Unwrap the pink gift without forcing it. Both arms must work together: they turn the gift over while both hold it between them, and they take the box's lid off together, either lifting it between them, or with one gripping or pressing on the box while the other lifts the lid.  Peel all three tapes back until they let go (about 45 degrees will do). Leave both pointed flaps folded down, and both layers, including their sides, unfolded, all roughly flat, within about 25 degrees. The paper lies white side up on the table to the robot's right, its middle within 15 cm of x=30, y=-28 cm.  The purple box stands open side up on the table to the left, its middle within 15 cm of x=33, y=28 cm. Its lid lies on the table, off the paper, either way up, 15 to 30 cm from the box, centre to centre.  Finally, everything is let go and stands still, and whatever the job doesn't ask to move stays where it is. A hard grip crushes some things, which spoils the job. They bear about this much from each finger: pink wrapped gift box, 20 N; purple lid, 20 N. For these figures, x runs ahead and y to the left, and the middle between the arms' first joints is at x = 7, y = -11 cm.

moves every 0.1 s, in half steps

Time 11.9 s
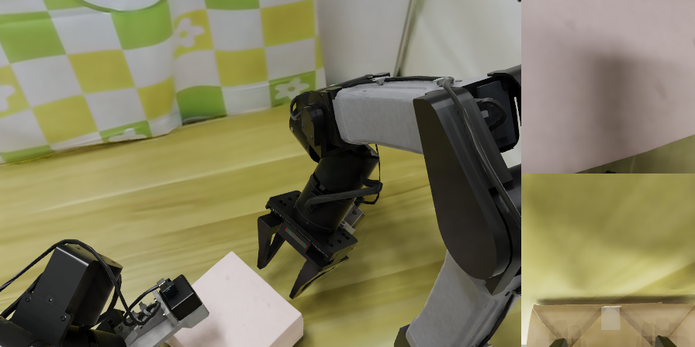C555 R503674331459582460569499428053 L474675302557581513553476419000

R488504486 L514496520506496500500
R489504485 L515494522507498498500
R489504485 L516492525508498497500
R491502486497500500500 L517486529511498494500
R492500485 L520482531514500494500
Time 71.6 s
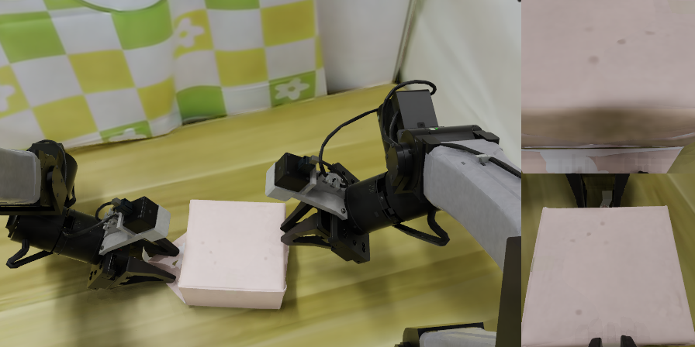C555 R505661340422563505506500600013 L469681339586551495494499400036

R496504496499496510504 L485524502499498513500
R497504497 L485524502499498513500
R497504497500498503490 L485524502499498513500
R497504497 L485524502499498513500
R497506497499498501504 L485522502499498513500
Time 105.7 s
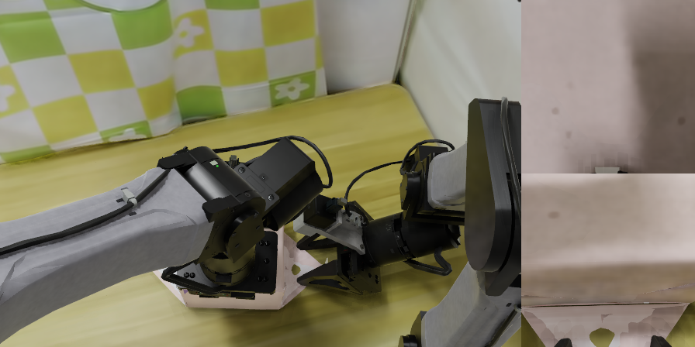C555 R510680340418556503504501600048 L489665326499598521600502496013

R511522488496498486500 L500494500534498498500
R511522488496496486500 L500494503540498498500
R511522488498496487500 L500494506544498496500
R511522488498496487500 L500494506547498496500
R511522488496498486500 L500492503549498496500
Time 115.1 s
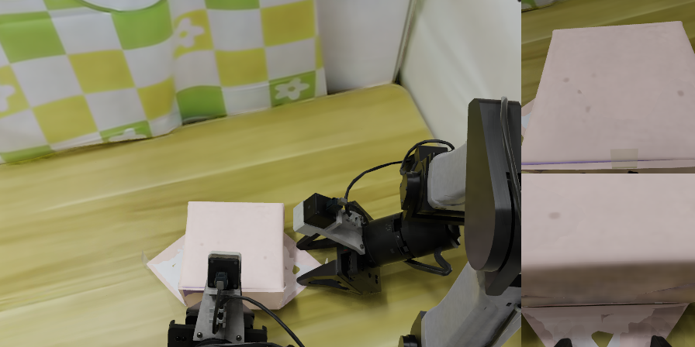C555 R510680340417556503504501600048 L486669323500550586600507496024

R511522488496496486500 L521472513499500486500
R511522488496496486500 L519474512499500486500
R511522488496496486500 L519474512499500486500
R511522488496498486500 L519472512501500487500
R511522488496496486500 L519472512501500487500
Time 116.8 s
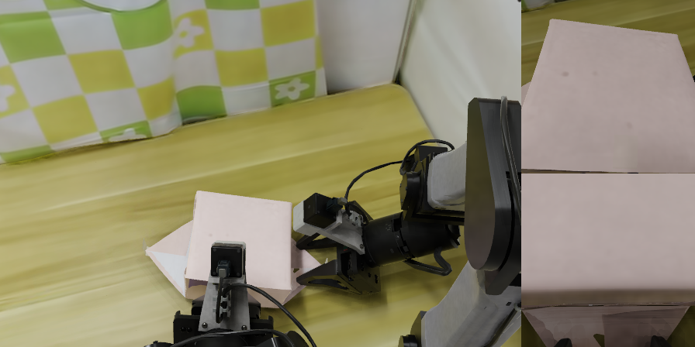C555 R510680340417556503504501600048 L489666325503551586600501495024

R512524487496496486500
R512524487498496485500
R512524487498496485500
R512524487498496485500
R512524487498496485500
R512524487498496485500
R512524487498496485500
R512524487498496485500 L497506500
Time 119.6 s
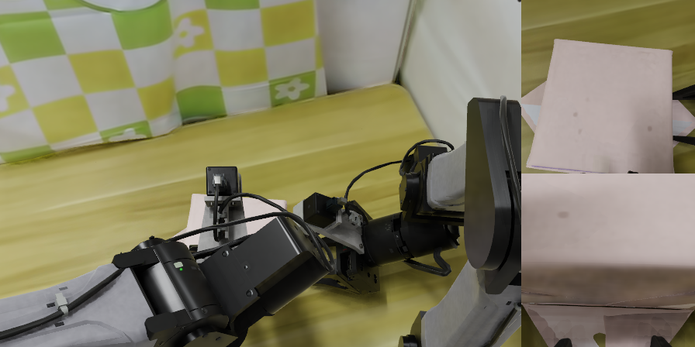C555 R510680341417555504505501600048 L489655329502575566600497501024

R513522485496496483500 L497536468478510510500
R513522485495496485500 L500524473485508505500
R513522485496496483500 L502514483490506502500
R513522485496496483500 L502508489
R513522485496496483500 L501504496
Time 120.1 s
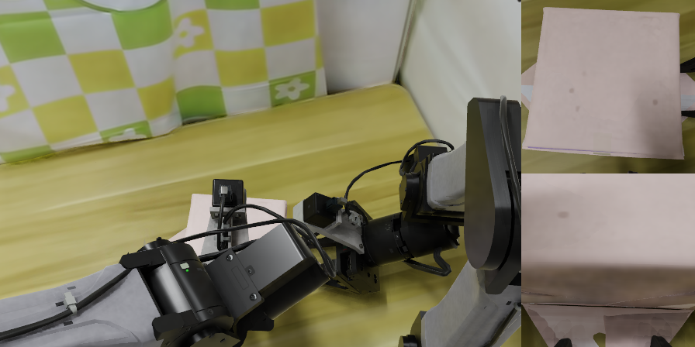C555 R510680341417555504505501600048 L489659325502581558600500497024

R513522485496496483500
R513522485496496483500
R513522485495496485500
R513522485496496483500 L499504504486500501500
R513522485496496483500 L496508507470500503500
R513522485496496483500 L499508510458502502500
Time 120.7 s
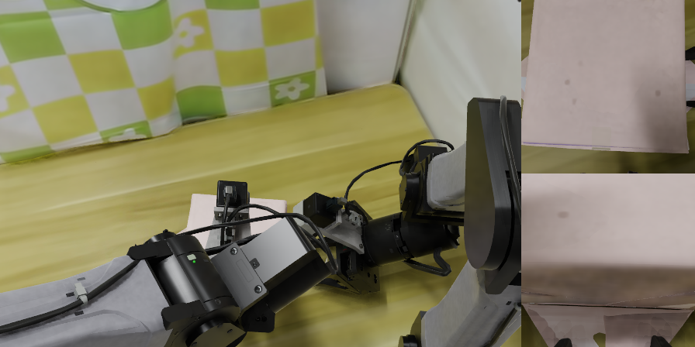C555 R510680341417555504505501600048 L489661325500586551600502496024

R513522485496496483500 L499500516453502501500
R513522485496496483500 L499500510450504501505
R513522485495496485500 L497504503448506501505
R513522485495496485500 L496508499445506502500
R513522485496496483500 L493506496444506503500
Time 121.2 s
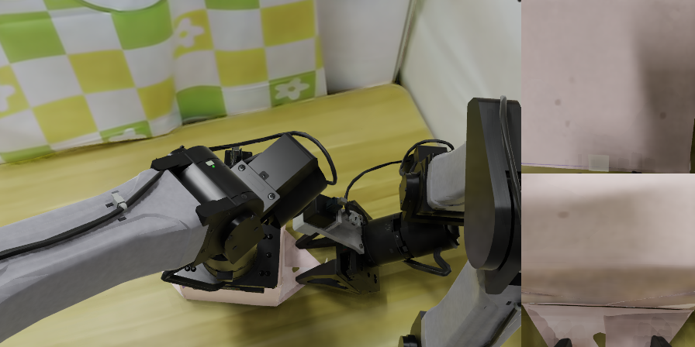C555 R510680341417556504505501600048 L489662329499597524600502494029

R513522485496496483500 L494504495442506502500
R513522485496496483500 L493504493442504502500
R513522485496496483500 L490504491442504502500
R513522485496496483500 L488502489441504503500
R513522485496496483500 L488502484455504502500
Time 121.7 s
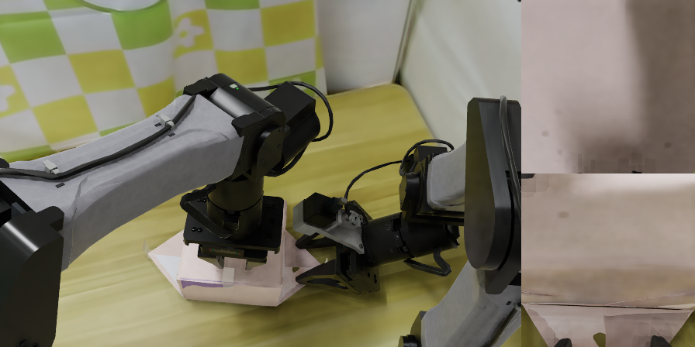C555 R510680341417556504505501600048 L490664332497600494600502491029

R513522485496496483500 L486502480469502502500
R513522485495496485500 L484502475480500501500
R513522485495496485500 L489502482487498499500
R513522485496496483500 L491506489490496499500
R513522485496496483500 L490508491492496500500
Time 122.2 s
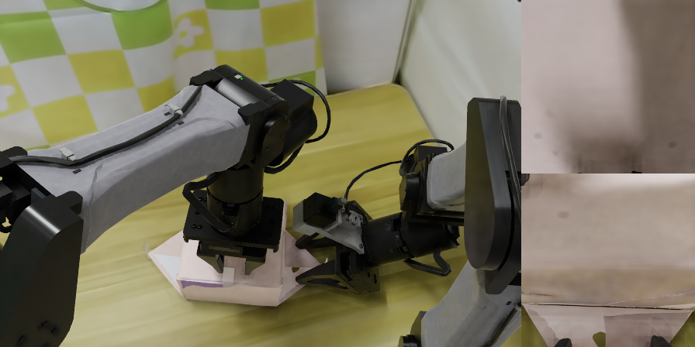C555 R510680341417556504505501600048 L490665331497599487599502489029

R513522485495496485500 L488514492490496502500
R513522485496496483500 L487520491490496502500
R513522485496496483500 L488520492490496502500
R513522485495496485500 L490518493492496503492
R513522485495496485500 L490516496493496502492
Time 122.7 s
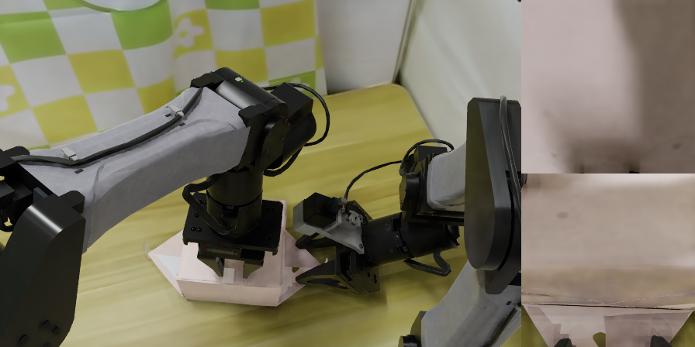C555 R510680341417556504505501600048 L489666330496599485599502489024

R513522485496496483500 L490516496493496502491
R513522485496496483500 L491516498493496502495
R513522485495496485500 L494516497494496500500
R513522485496496483500 L496514496494496500500
R513522485496496483500 L496514496494498500500
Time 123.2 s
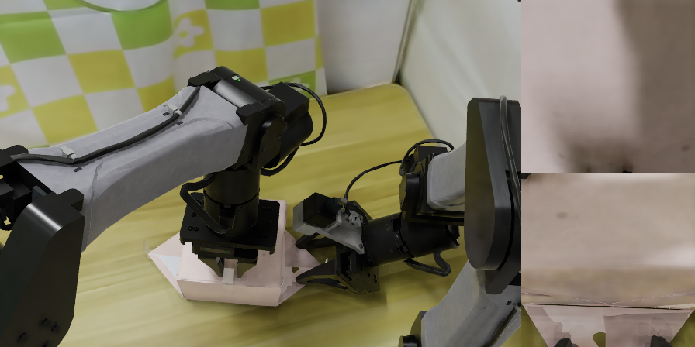C555 R510680341417556504505501600048 L488666330496599484599502490018

R513522485496496483500 L497514497
R513522485495496485500 L497514497496498502494
R513522485495496485500 L497514497497498503494
R513522485495496485500 L497514497497498503495
R513522485496496483500 L499514499
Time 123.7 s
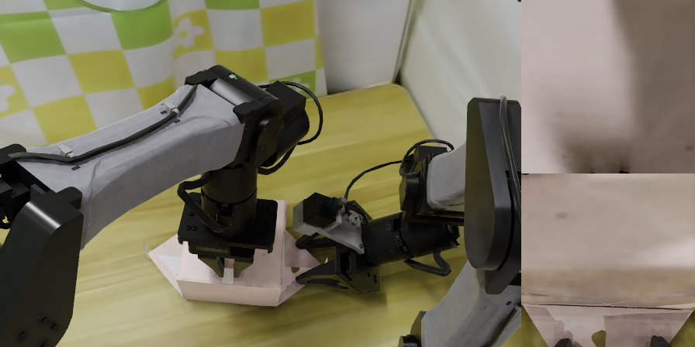C555 R510680341417556504505501600048 L488666330497599484599502490014

R513522485495496485500 L500514497
R513522485495496485500 L500514497
R513522485495496485500 L500514497
R513522485496496483500 L500514497499500501495
R513522485495496485500 L500514497499500501495
R513522485495496485500 L500514497
R513522485495496485500 L500514497499500501506
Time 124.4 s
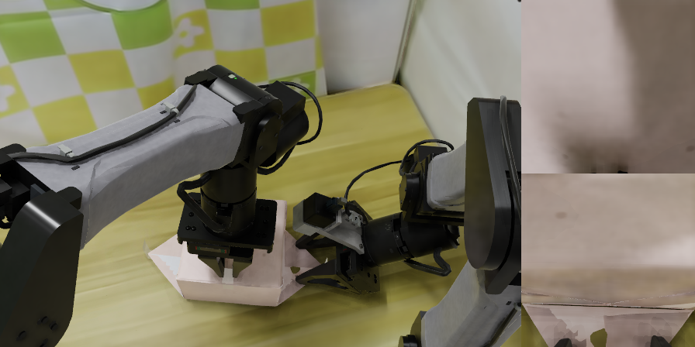C555 R510680341417556503505501600048 L488666330497599483599502490013

R513522485495496485500 L500514497
R513522485495496485500 L500514497
R513522485495496485500 L500514497
R513522485495496485500 L500514497
R513522485495496485500 L500514497
R513522485495496485500 L500514497
R513522485496496483500 L501514499
R513522485496496483500 L501514499
R513522485495496485500 L501512499
R513522485495496485500 L500512497
R513522485496496483500 L500514497
R513522485495496485500 L500514497
R513522485495496485500 L501514499
R513522485496496483500 L501514499
R513522485495496485500 L501508499500500500500
R513522485495496485500 L500504500503500497500
R513522485495496485500 L500502500508500497500
R513522485496496483500 L500500500514500496500
R513522485496496483500 L501498501524500497500
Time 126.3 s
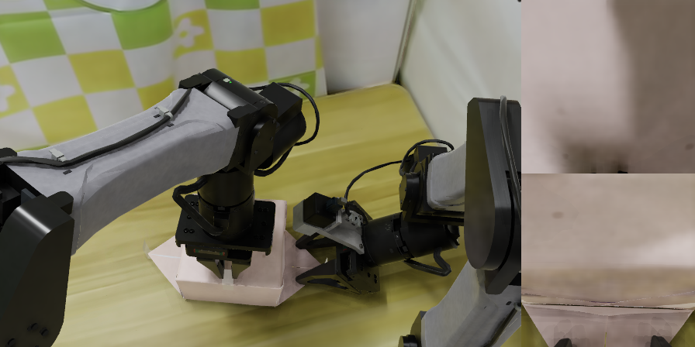C555 R510680341417556503505501600048 L488666330499599486600500490013

R513522485495496485500 L500498503531498498500
R513522485495496485500 L500496503540498498500
R513522485495496485500 L499496501545498500500
R513522485495496485500 L500496500550498499500
R513522485496496483500 L500496500554498500500
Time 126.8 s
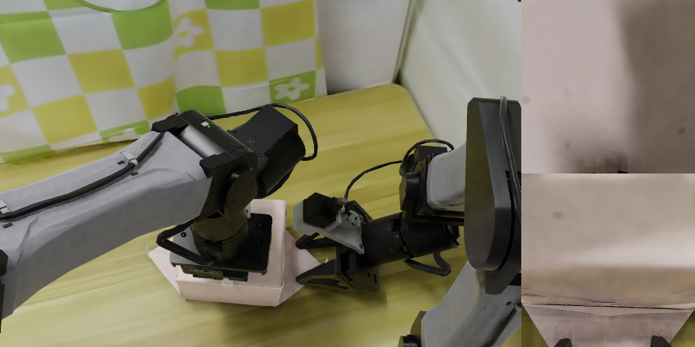C555 R510680341417556503505501600048 L488665329503599511599498490013

R513522485496496483500 L500496500555496498500
R513522485495496485500 L497496500555496498500
R513522485495496485500 L499494510559496497500
R513522485495496485500 L500490524565494496500
R513522485496496483500 L501484535571492496500
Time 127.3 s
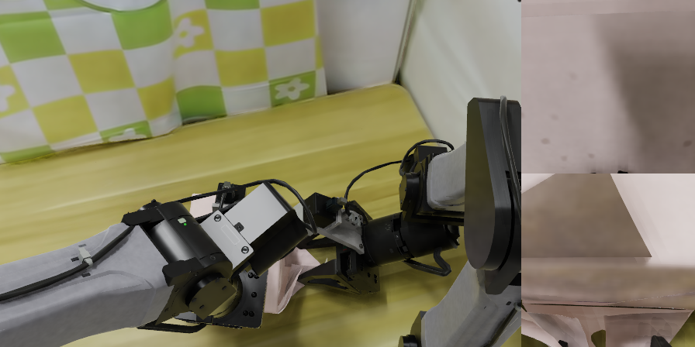C555 R510680341417556503505501600048 L487666322505595532599499487013

R513522485496496483500 L504480544575490494500
R513522485495496485500 L504478547578490494500
R513522485495496485500 L502478545577488491500
R513522485496496483500 L502478545577488489500
R513522485495496485500 L502476542576486487500
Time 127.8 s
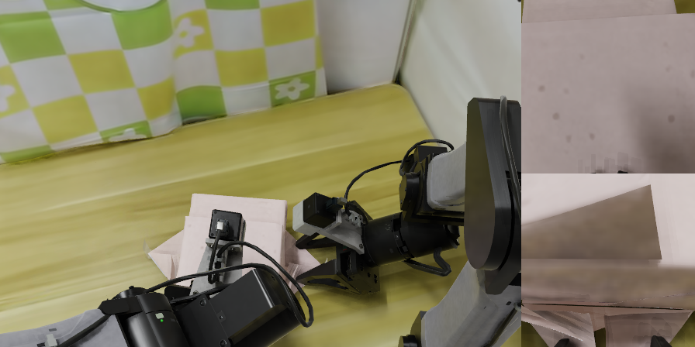C555 R510680341417556503505501600048 L487665323509572568599501486013

R513522485495496485500 L502480531570488488500
R513522485495496485500 L501486514563492489500
R513522485495496485500 L497494500552496493500
R513522485495496485500 L497494495544498493500
R513522485495496485500 L497494495537498495500
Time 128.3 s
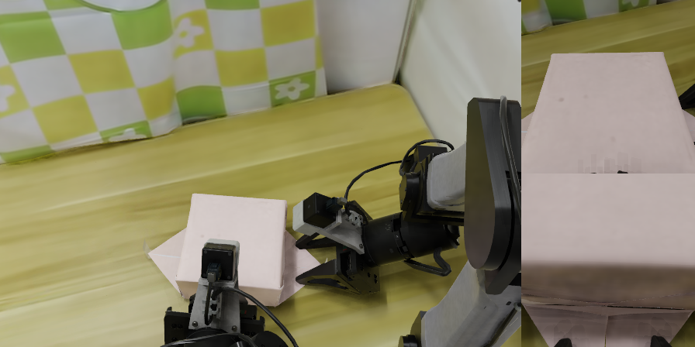C555 R510680341417556503505501600048 L487664326508543590600501490013

R513522485495496485500 L497494495531498495500
R513522485495496485500 L497494495520498496500
R513522485496496483500 L497494497511498497500
R513522485496496483500 L497496497
R513522485495496485500 L497498497
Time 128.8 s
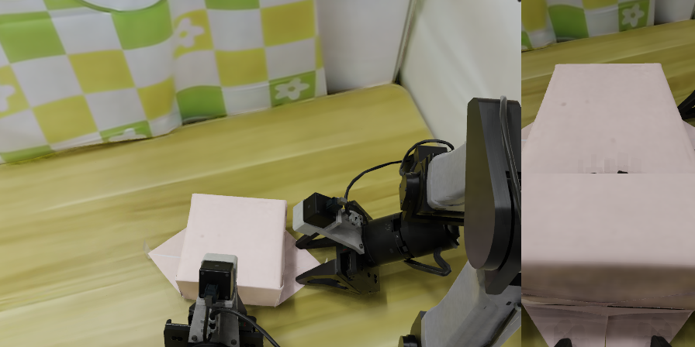C555 R510680341417556503505501600048 L487664326508532594600501491013

R513522485495496485500 L496498496
R513522485496496483500 L497498495
R513522485495496485500 L496498496
R513522485495496485500 L497498497
R513522485496496483500 L497498497
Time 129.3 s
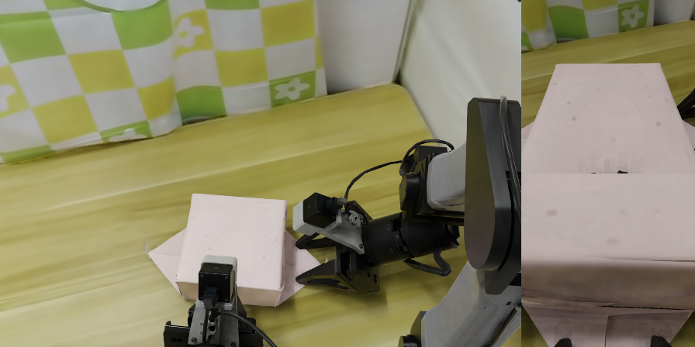C555 R510680341417556503505501600048 L487664325509531595600501491013

R513522485496496483500
R513522485495496485500
R513522485495496485500
R513522485495496485500
R513522485496496483500 L499496501
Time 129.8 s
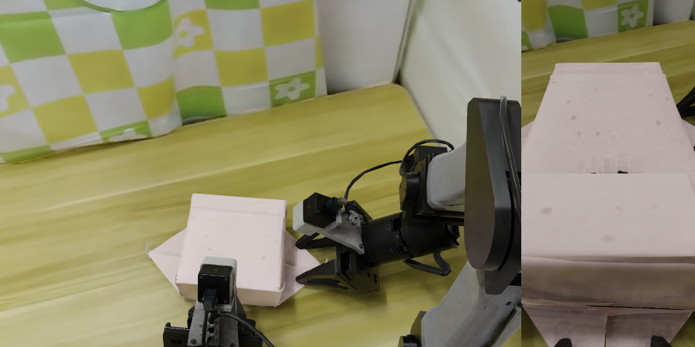C555 R510680341417556503505501600048 L487664325509531595600500490013

R513522485496496483500 L499496501
R513522485495496485500 L499496501
R513522485495496485500 L499496501
R513522485496496483500 L500496503
R513522485496496483500 L500496503
R513522485495496485500 L500498503
R513522485496496483500
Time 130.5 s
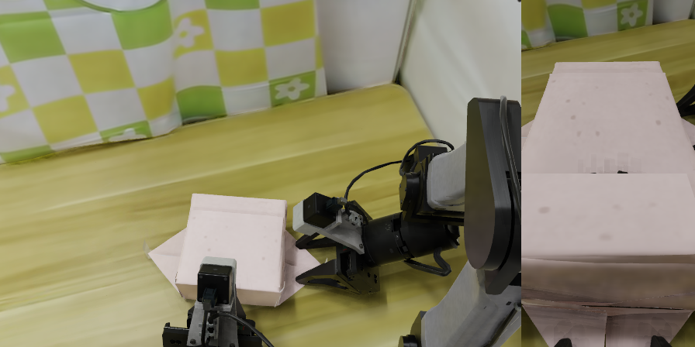C555 R510680341417556503505501600048 L487664325509532594600500490013

R513522485496496483500 L500498503501500501514
R513522485496496483500 L501498501501500501511
R513522485496496483500 L501498501503500500507
R513522485496496483500 L506494503
R513522485496496483500 L506492503
R513522485496496483500 L507492504
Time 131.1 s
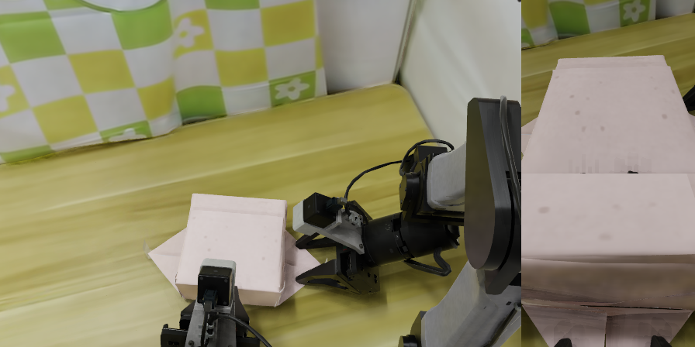C555 R510680341417556503505501600048 L486665324508533594599503490024

R513522485496496483500 L505494497498500496500
R513522485496496483500 L505494491496500496500
R513522485496496483500 L502496489490500496500
R513522485496496483500 L504494487487500496500
R513522485496496483500 L505492488490500496500
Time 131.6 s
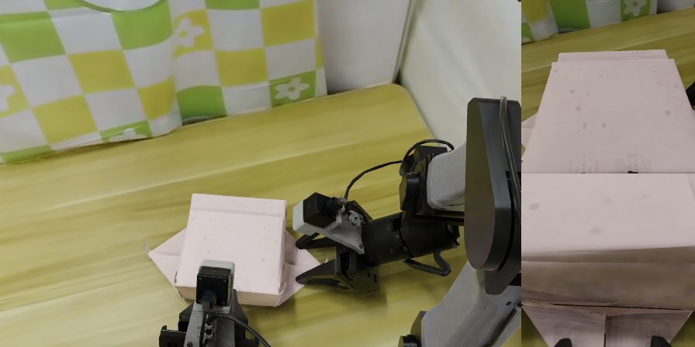C555 R510680341417556503505501600048 L486665324508536593599503490024

R513522485496496483500 L505492491493500496500
R513522485496496483500 L505492494
R513522485496496483500 L507492495
R513522485496496483500 L505492497
R513522485496496483500 L507492498
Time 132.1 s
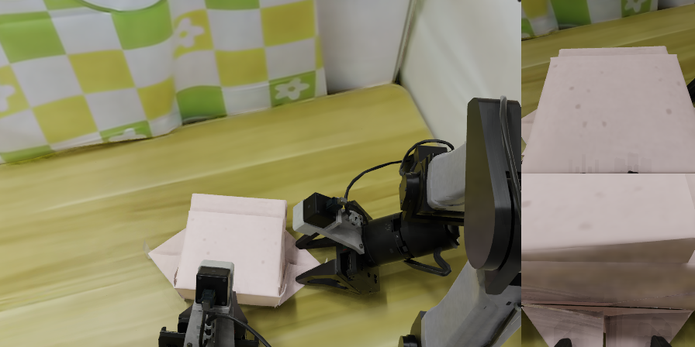C555 R510680341417556503505501600048 L486666323508537593600503491024

R513522485496496483500 L507492498
R513522485496496483500 L507492498
R513522485496496483500 L506494500
R513522485496496483500 L506496500
R513522485496496483500 L504498498
